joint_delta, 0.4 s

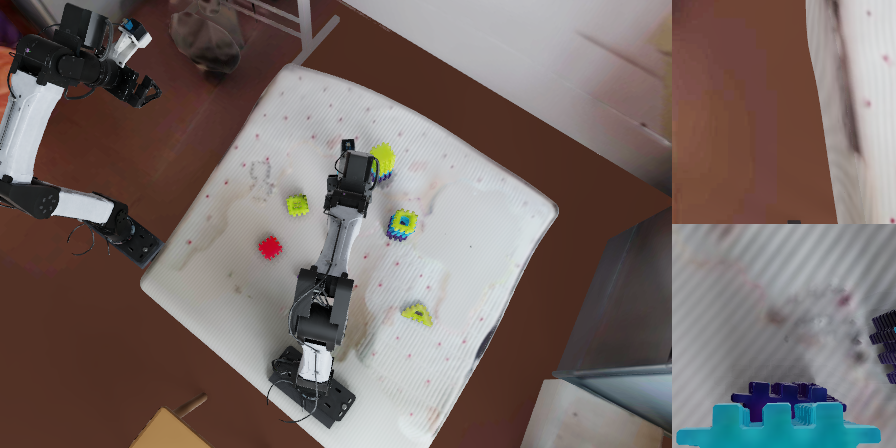R joints 24 108 78 -27 -8 -12, 424 -96 104, 43 35 -83, 62 -78 -1, 50. L joints 12 76 97 -83 6 11, 274 352 315, 48 0 -87, 0 -100 0, 94. Camera 30 -353 1234, 25 18 -95, 60 -80 0

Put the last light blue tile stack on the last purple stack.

R500508509500499500482 L500500500500500500501
